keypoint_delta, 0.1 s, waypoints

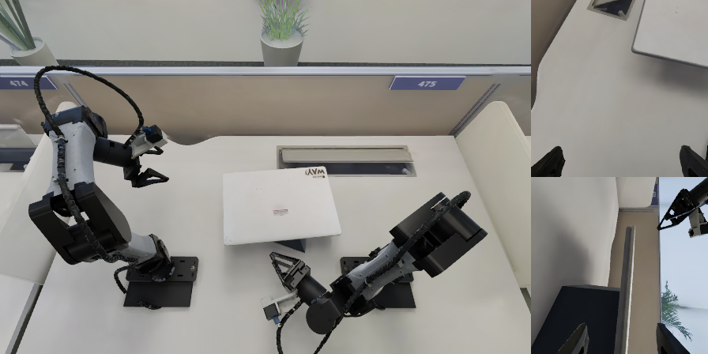R 24 714 179, -72 13 68, -11 -99 7, 55. L -287 617 411, 63 75 22, 34 -1 -94, 93. Camera 831, 0 86 52, 100 0 0

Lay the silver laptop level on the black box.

done
